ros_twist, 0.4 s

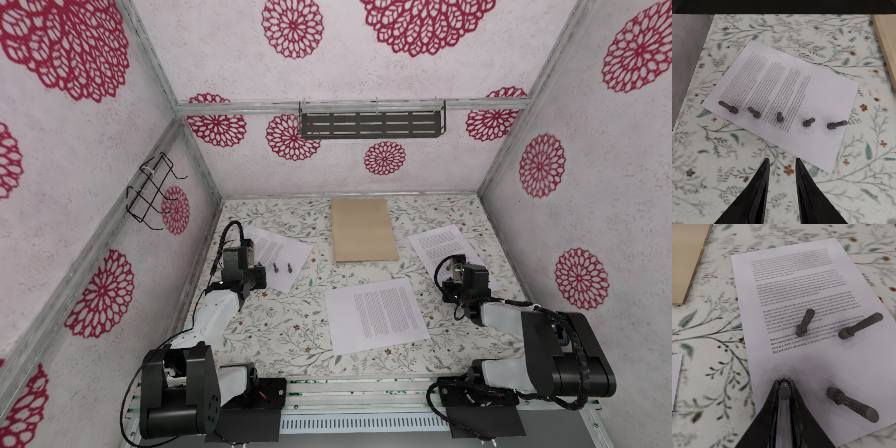R 310 -309 25, 69 0 -72, 0 -100 0, 12. L 319 323 100, 65 3 -76, 6 -100 1, 28. Camera -125 61 880, 63 0 -77, -1 -100 -1

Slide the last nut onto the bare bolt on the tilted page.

right_twist: {linear: {x: -0.001, y: 0.002, z: -0.002}, angular: {x: 0.00, y: 0.00, z: 0.01}}
right_gripper: {position: 0.028}
left_twist: {linear: {x: 0.000, y: 0.000, z: 0.000}, angular: {x: 0.00, y: 0.00, z: 0.00}}
left_gripper: {position: 0.028}
